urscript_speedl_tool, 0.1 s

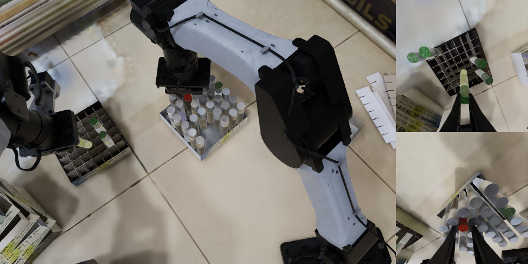R -55 609 351, 1 100 0, 100 -1 -7, 29. L -288 589 241, 6 97 23, 98 -10 17, 15. Camera 705, -5 92 39, 100 5 0

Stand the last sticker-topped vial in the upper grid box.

speedl(in_tool([-0.001, 0.001, 0.015, -0.02, -0.02, 0.00]), a=5) # right
rq_move(176) # right
speedl(in_tool([-0.001, -0.001, 0.012, 0.00, 0.00, 0.00]), a=5) # left
rq_move(226) # left
